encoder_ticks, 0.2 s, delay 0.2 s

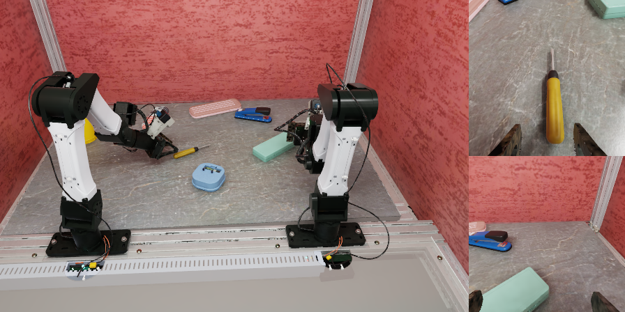R joints -2 90 10 73 3 2, 363 -324 118, 99 -7 -13, -7 -100 -3, 95. L joints -10 100 40 16 41 34, 361 124 48, 41 -75 -53, -88 -48 1, 46. Camera -600 -36 732, 79 -4 -61, -5 -100 0
2029,3074,2164,2876,2086,2072,95,1932,3186,2501,2235,2518,2431,46

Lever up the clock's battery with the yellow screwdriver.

2029,3074,2164,2876,2086,2072,95,1930,3192,2514,2221,2545,2444,46
